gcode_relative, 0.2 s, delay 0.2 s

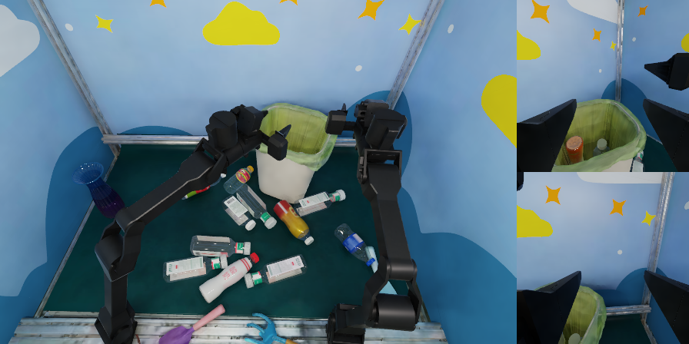R 459 -340 459, 100 -8 -1, -8 -100 0, 79. L 431 -115 434, 71 -70 1, -70 -71 -1, 80. Camera -139 -67 889, 65 0 -76, 1 -100 1

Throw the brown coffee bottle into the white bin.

M2
